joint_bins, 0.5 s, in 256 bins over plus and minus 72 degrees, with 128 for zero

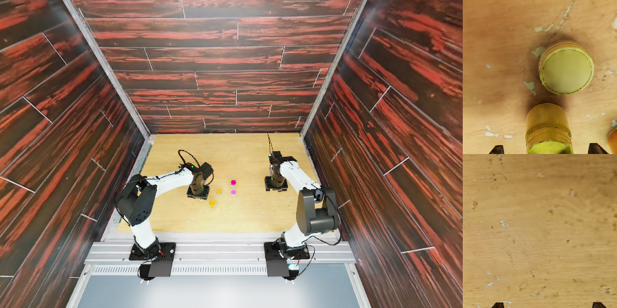R joints 6 91 64 -63 0 7, 269 -276 88, -1 -1 -100, 0 -100 1, 55. L joints -37 105 68 -54 0 -28, 253 114 37, -2 1 -100, -16 -99 -1, 55. Camera -112 -56 884, 62 0 -79, 0 -100 0

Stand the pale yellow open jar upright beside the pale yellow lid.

128 128 128 128 128 128 156 128 129 126 131 128 128 81
